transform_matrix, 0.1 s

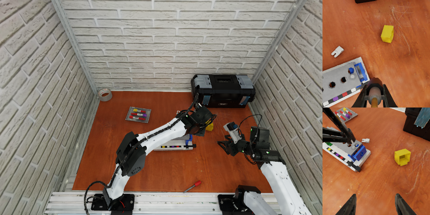R 254 -238 167, 61 48 -63, 59 -81 -4, 55. L 316 -111 170, 43 -33 -84, -34 -92 19, 21. Camera -118 80 895, 62 0 -78, 0 -100 1
right matrix: 0.532 0.586 0.611 0.254 0.345 -0.809 0.476 -0.238 0.773 -0.043 -0.633 0.167; gripper: 0.055
left matrix: 0.838 -0.338 0.428 0.316 -0.202 -0.921 -0.332 -0.111 0.507 0.192 -0.840 0.170; gripper: 0.021

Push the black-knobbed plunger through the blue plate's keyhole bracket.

right matrix: 0.379 0.677 0.631 0.261 0.330 -0.736 0.591 -0.209 0.865 -0.016 -0.502 0.186; gripper: 0.054
left matrix: 0.817 -0.384 0.430 0.310 -0.140 -0.856 -0.498 -0.088 0.559 0.346 -0.753 0.232; gripper: 0.000
